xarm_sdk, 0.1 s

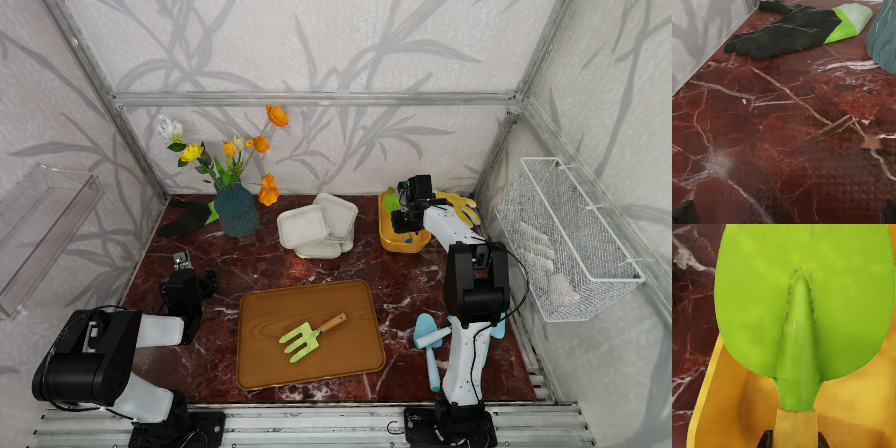R 527 -255 99, 54 12 -83, 19 -98 -2, 21. L 364 358 67, 83 36 -44, 36 -93 -8, 92. Camera -123 -43 864, 65 -1 -76, -1 -100 0
right.set_servo_cartesian([526.9, -255.3, 99.5, -178.5, -33.7, 9.9])
right.set_gripper_position(190)
left.set_servo_cartesian([364.4, 358.4, 67.3, -169.0, -63.7, 11.1])
left.set_gripper_position(850)

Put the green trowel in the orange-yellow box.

right.set_servo_cartesian([551.9, -266.3, 93.8, -179.3, -34.0, 7.5])
right.set_gripper_position(0)
left.set_servo_cartesian([364.4, 358.4, 67.4, -169.0, -63.7, 11.1])
